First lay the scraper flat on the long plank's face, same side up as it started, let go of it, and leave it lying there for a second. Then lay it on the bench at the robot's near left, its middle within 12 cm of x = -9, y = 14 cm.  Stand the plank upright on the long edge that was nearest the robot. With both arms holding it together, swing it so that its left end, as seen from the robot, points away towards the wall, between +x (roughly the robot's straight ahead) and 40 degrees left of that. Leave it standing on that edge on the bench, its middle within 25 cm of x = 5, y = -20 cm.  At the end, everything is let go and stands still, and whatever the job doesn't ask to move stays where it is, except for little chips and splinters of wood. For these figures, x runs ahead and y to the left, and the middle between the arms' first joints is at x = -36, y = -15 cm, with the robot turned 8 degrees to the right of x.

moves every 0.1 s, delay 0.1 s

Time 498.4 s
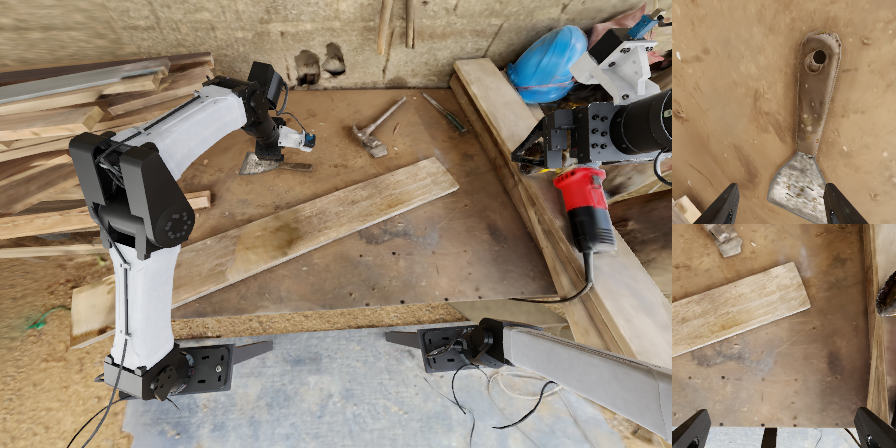C564 R580569310497589546600500508095 L459628369503592539493539408058

L504502502
L503503501
L503504500
L502504499
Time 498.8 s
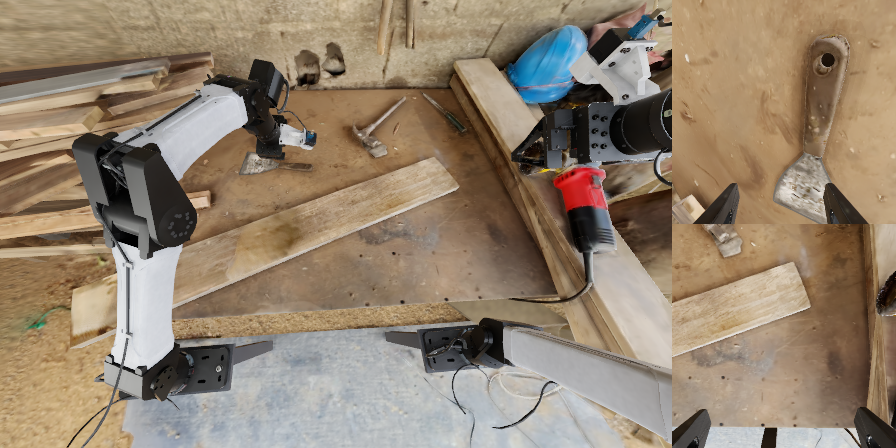C564 R580569310497589546600500508095 L460628370503591541493541409058

L500503499
hold
hold
hold
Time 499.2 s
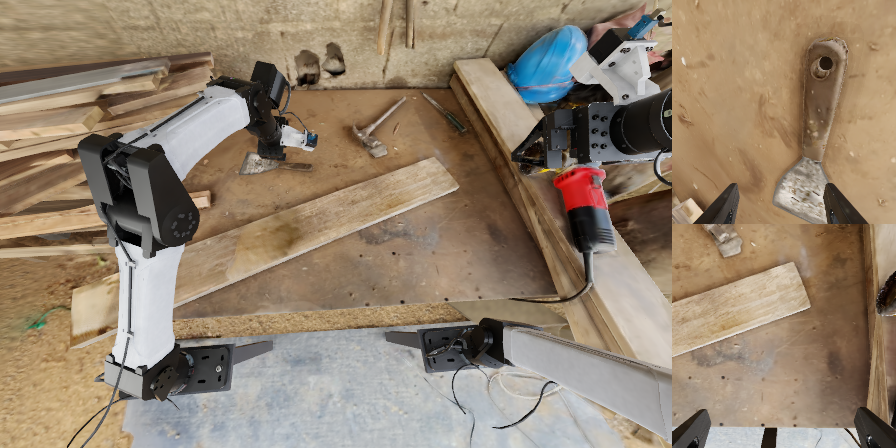C564 R580569310497589546600500508095 L461629370503592540492540409058

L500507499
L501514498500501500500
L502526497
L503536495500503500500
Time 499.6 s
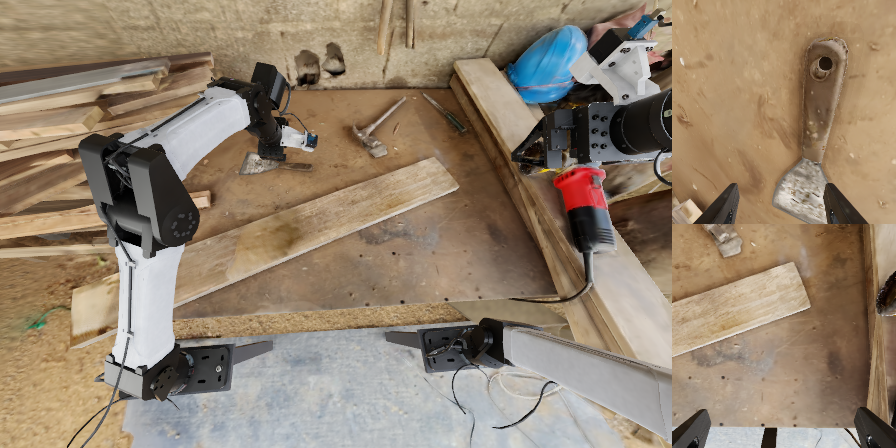C564 R580569310497589546600500508095 L461631369503592540492540409058

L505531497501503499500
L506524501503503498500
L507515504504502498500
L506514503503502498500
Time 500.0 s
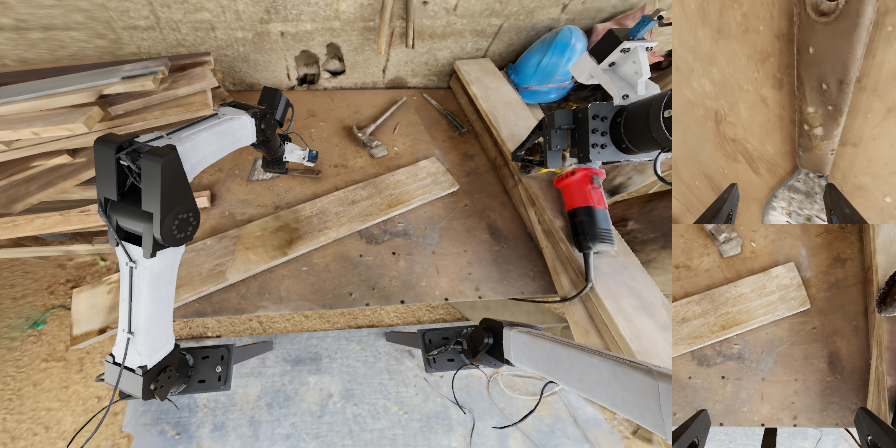C564 R580569310497589546600500508095 L461641367503592538489538408058

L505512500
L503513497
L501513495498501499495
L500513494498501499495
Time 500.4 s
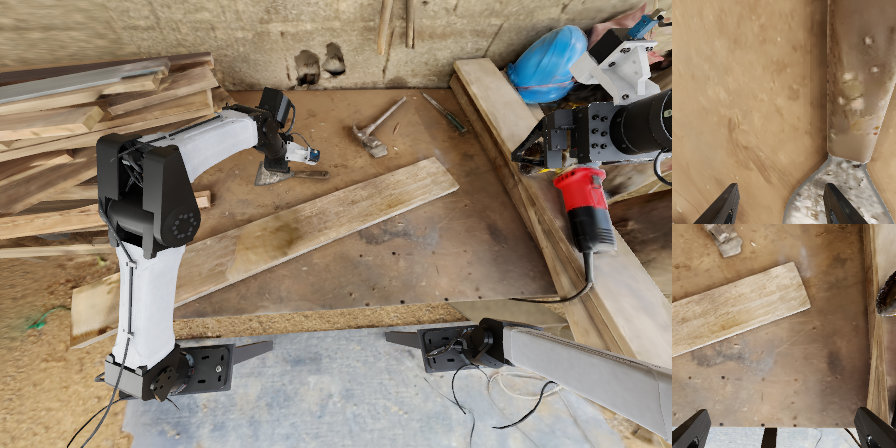C564 R580569310497589546600500508095 L462641369504591542489542410057

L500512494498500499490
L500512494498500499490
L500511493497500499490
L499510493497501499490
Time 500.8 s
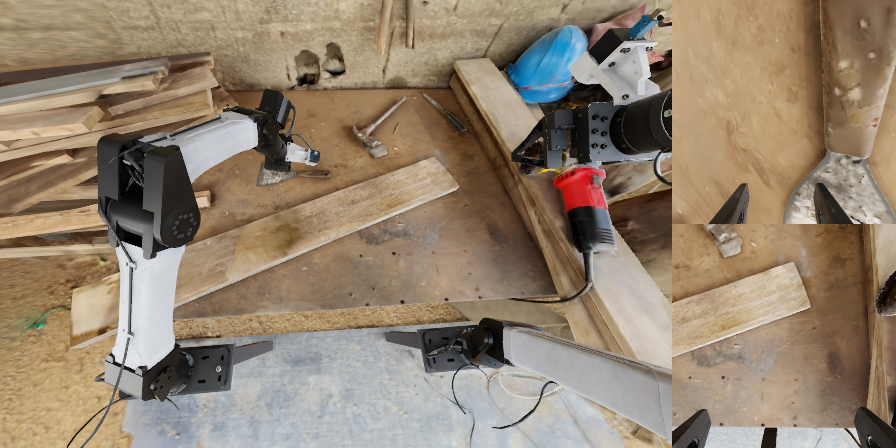C564 R580569310497589546600500508095 L462642369504591542489543410044

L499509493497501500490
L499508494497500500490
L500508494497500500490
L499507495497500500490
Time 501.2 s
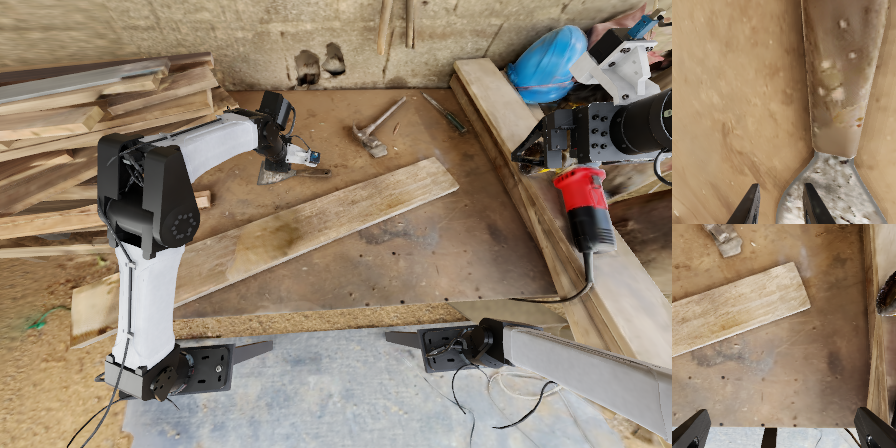C564 R580569310497589546600500508095 L462642369505591542488542410028

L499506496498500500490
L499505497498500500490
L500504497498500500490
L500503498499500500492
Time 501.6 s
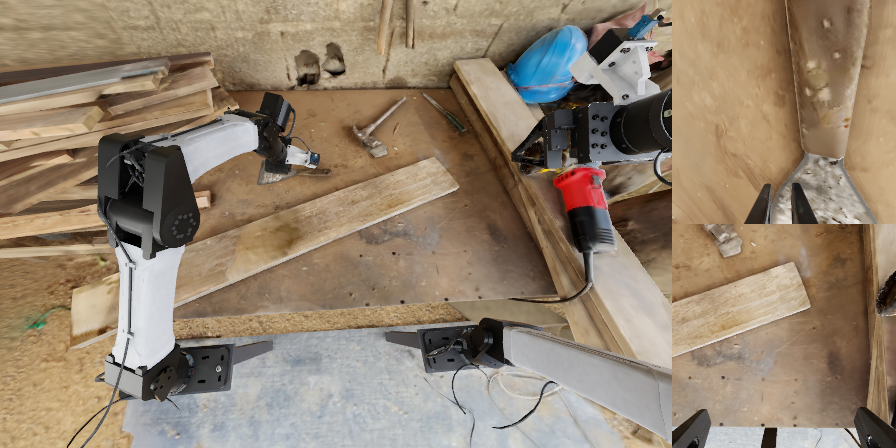C564 R580569310497589546600500508095 L462643368505591541488541410013

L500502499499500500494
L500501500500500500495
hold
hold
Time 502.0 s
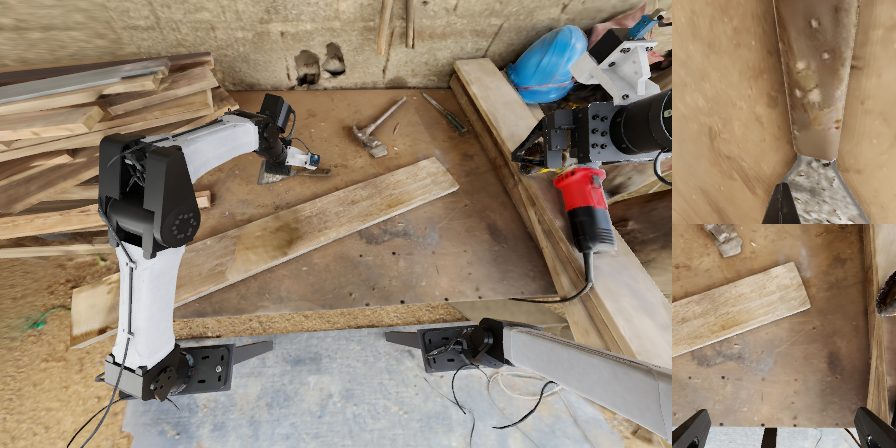C564 R580569310497589546600500508095 L462644367505592540488540409000

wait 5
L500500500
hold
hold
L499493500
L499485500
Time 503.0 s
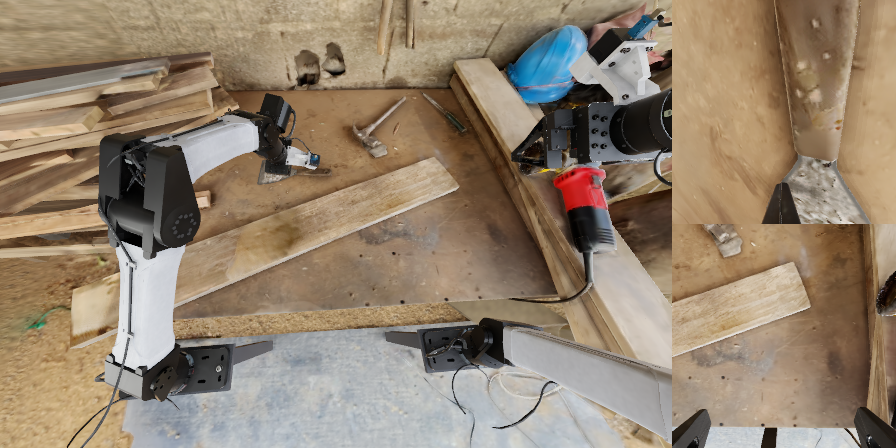C564 R580569310497589546600500508095 L462644368505591540488540409000

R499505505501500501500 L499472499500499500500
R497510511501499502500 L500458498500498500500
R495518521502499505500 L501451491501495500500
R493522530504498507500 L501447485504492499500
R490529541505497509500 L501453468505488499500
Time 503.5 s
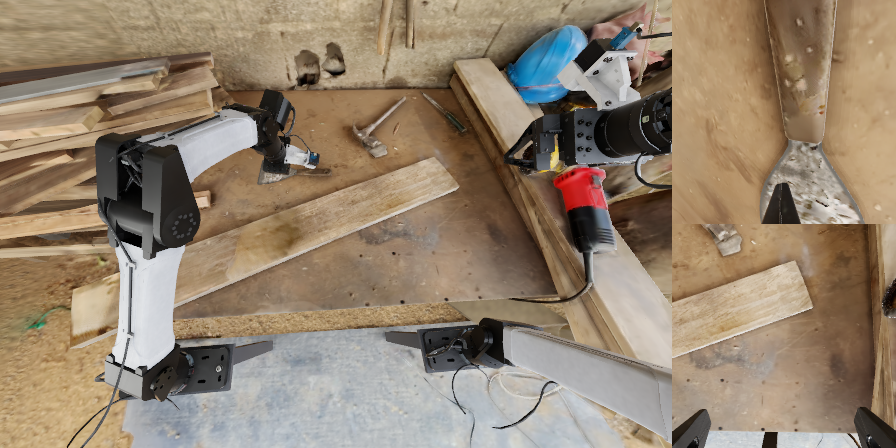C564 R580573313495589545600501508095 L461642365503593535489535407000

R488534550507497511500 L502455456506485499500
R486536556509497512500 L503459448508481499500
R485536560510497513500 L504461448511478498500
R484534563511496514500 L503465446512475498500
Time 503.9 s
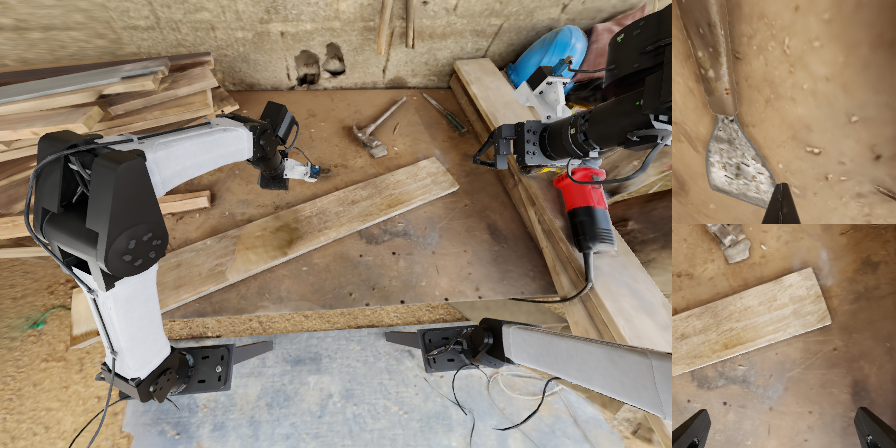C564 R577588325486588545599510511095 L461638345497595530499530405000

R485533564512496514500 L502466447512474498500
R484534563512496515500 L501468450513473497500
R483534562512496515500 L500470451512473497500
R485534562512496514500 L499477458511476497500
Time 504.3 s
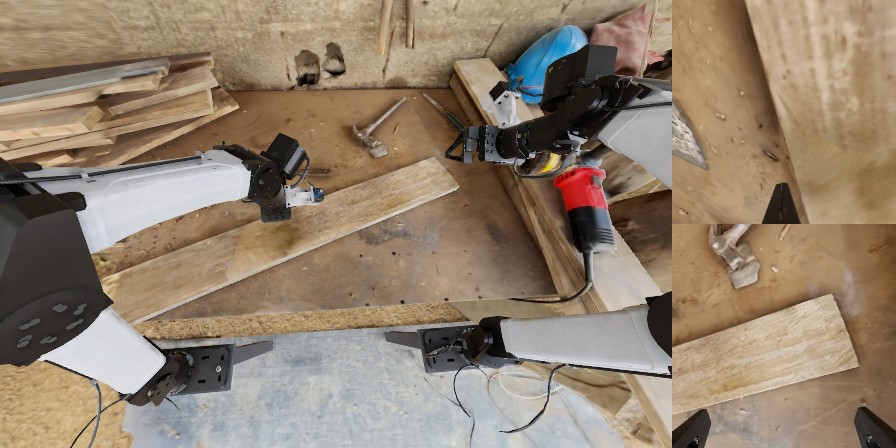C564 R574603342474583549597522514095 L462636322489594531516532407000

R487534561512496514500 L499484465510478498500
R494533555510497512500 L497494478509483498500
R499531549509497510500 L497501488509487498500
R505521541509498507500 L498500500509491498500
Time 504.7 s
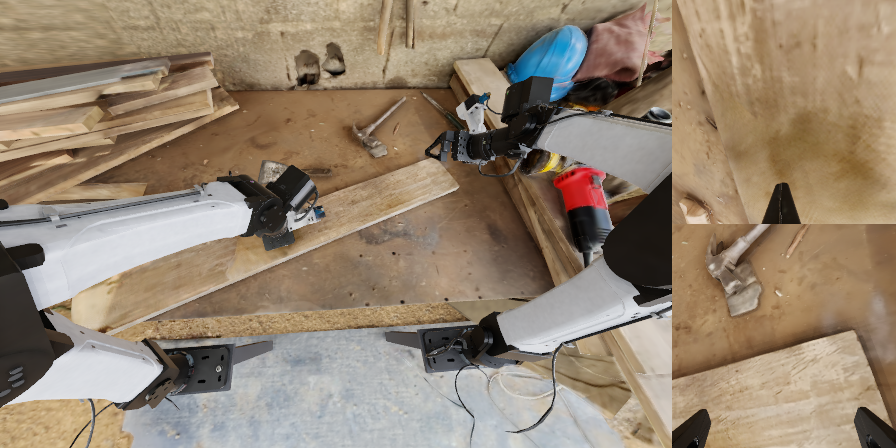C564 R571619358463578551593532518095 L462638308483594530530534411000

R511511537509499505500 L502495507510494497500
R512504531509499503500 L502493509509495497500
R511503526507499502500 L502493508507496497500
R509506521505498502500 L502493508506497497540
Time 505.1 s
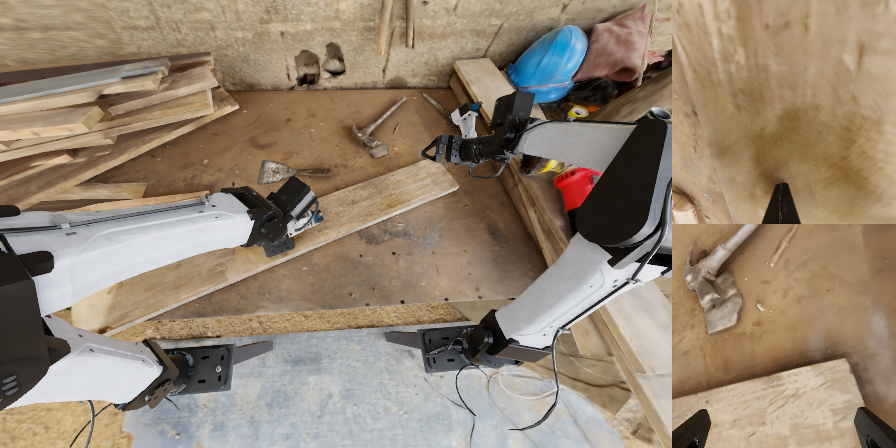C564 R574628366461574554592535519095 L461639307481593533534538414000

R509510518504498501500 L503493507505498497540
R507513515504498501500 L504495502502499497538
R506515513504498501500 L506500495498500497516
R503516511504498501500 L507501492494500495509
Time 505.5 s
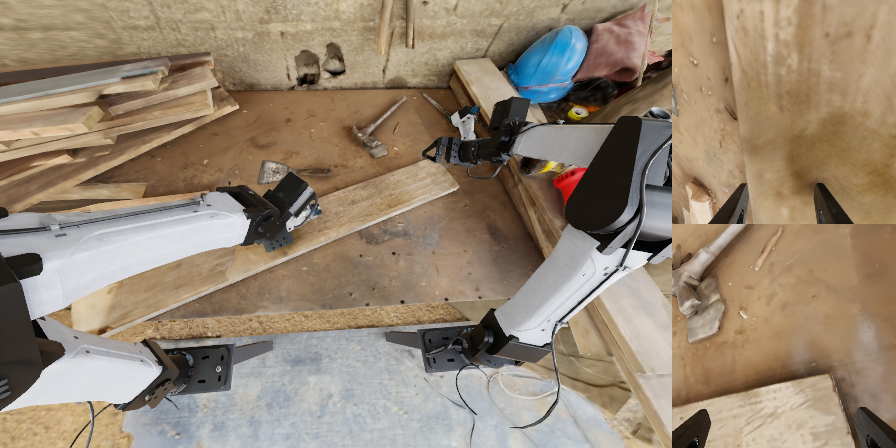C564 R577633369461573555592535519095 L460636311479589541536546419049

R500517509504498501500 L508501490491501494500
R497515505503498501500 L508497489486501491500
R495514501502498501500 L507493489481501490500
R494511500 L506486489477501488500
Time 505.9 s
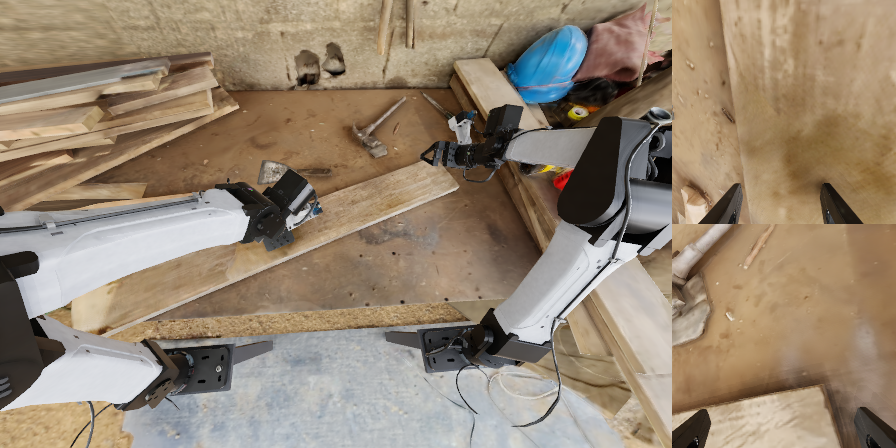C564 R578637371461572557592534520095 L461637310483592536538540416054

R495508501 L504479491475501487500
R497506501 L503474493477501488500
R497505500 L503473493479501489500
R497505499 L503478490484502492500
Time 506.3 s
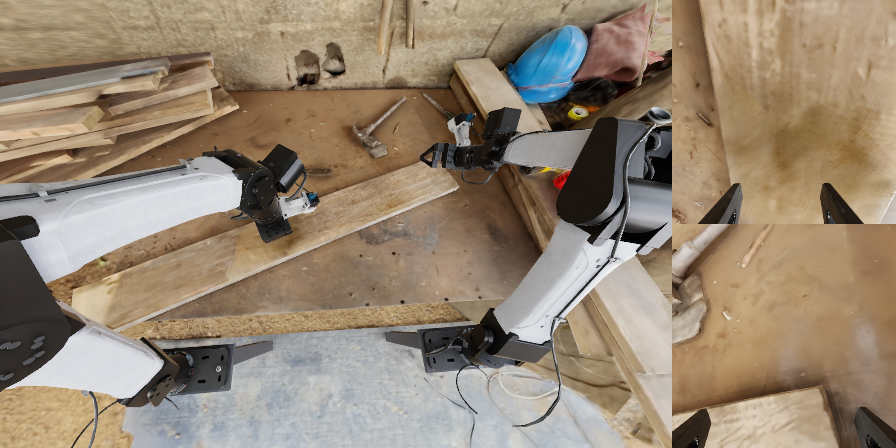C564 R578638372461572558592534520095 L462634309493599513542514410054

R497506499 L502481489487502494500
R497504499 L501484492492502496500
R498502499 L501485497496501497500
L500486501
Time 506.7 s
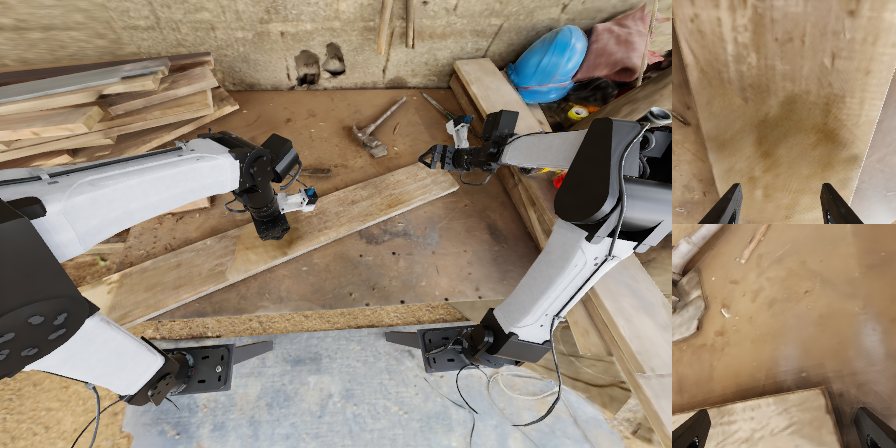C564 R577640371460572557591535520095 L462632306498600499542500409054

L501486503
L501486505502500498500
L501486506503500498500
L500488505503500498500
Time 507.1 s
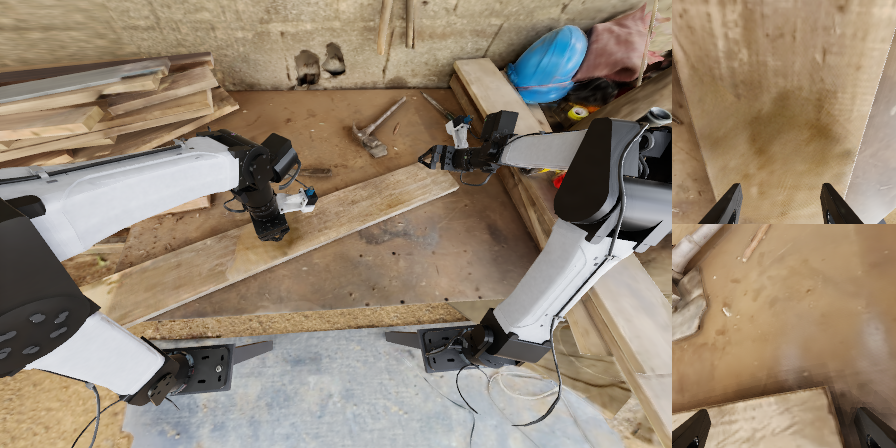C564 R577640371459572557591536521095 L462632306499600497541498409054

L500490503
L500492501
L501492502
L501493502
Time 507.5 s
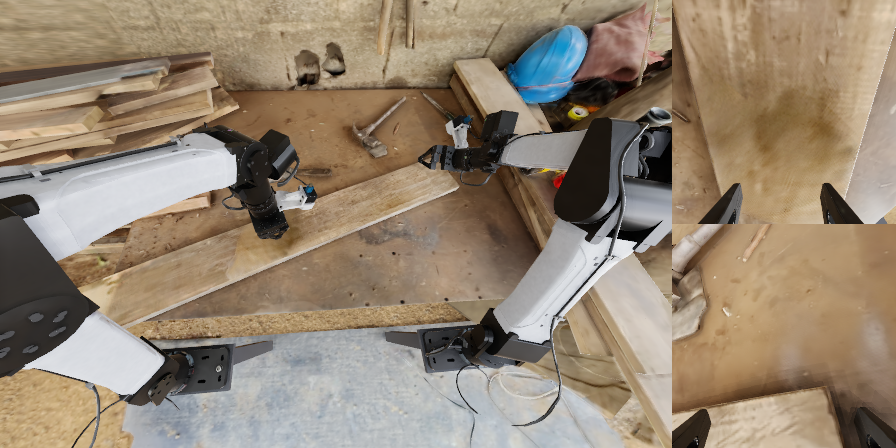C564 R577640371459572557591535521095 L462630306499600497541498409054

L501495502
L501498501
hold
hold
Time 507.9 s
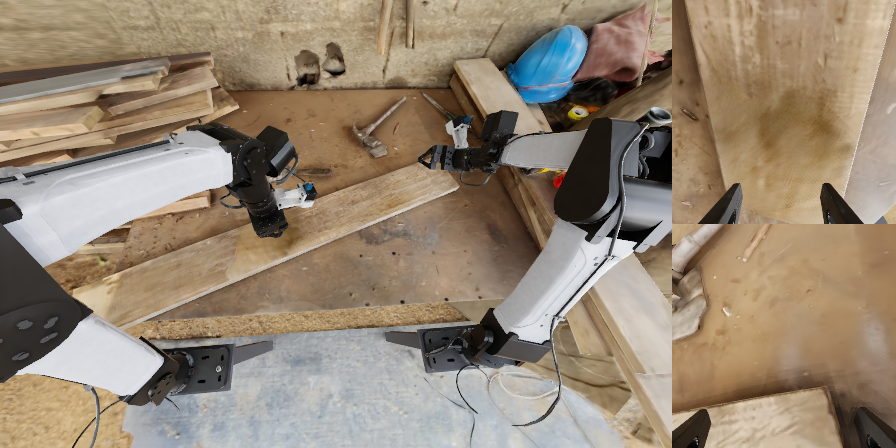C564 R577640371459572557591535521095 L462629307500600499541499409054

hold
L502501508501502499500
L504501516502504498500
L507502531504507496500
L510507542505510495500
L513513553506513493500
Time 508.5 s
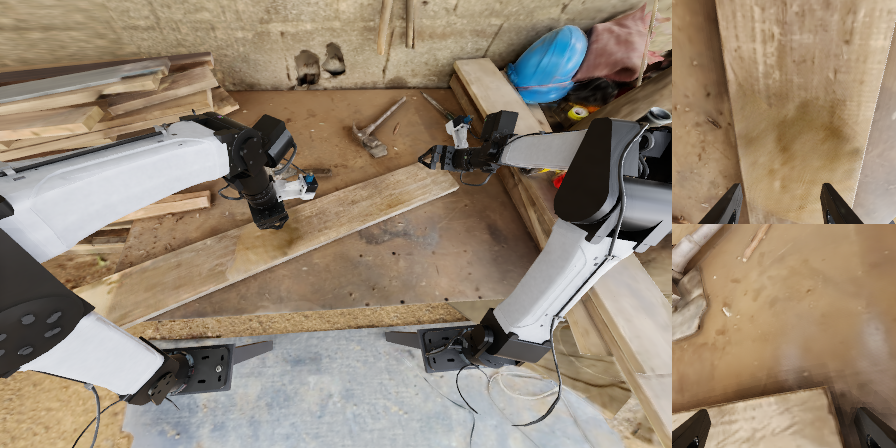C564 R577640371459572557591535521095 L464626313504600504538502407054

L515515559507516492500
L518514563508517491500
L519513565509518490500
L520513564509519490500
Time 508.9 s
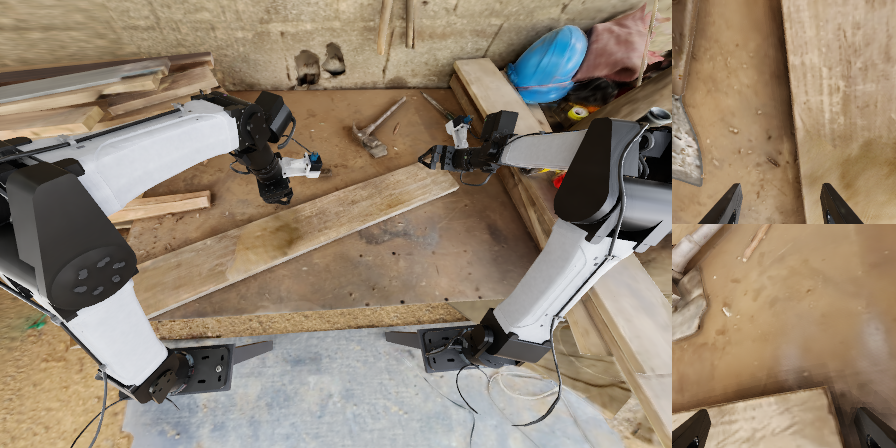C564 R577640371459572557591535521095 L468627332513599511526507404054

L520514563508519490500
L518515556507518491500
L517516548505517492500
L513518531502514494500
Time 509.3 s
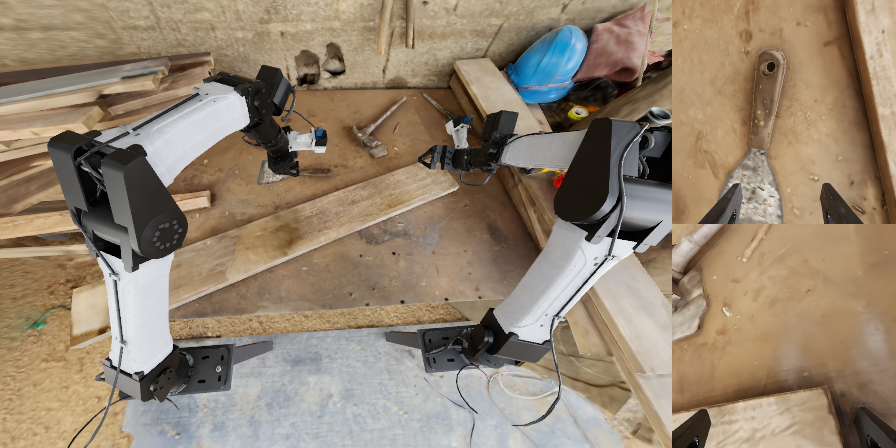C564 R577640371459572557591535521095 L473626354526594520512518402054

L511518521500511496500
L506520506497508498500
L504519500496505499500
L502520495495503500500
